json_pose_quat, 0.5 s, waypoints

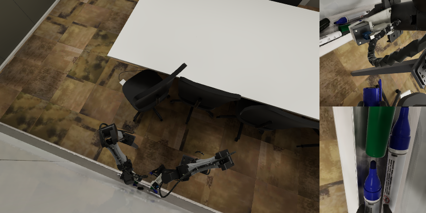R 266 -144 19, 45 0 -89, 89 2 45, 19. L 156 36 146, 25 -74 -63, -52 -65 56, 17. Camera 92 55 1305, -33 -12 -94, -34 94 0
{"right": {"position": [0.266, -0.144, 0.019], "rotation": [0.165, 0.682, 0.694, 0.161], "gripper": 0.019}, "left": {"position": [0.156, 0.036, 0.146], "rotation": [0.368, 0.879, -0.202, 0.225], "gripper": 0.017}}

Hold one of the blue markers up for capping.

{"right": {"position": [0.260, -0.142, 0.045], "rotation": [0.166, 0.673, 0.700, 0.171], "gripper": 0.000}, "left": {"gripper": 0.000}}
